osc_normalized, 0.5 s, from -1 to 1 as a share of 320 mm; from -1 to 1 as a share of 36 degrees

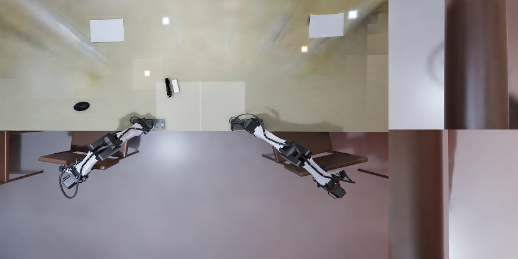R -293 -739 74, 6 -34 -94, -97 -23 2, 79. L -257 716 73, 7 50 -86, 99 -13 0, 76. Camera 6 0 1468, -3 1 -100, 0 -100 -1

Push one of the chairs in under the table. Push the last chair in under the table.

[0.002, -0.015, -0.062, 0.006, -0.004, 0.002, -0.25, 0.002, 0.028, -0.055, -0.004, 0.004, 0.011, -0.24]
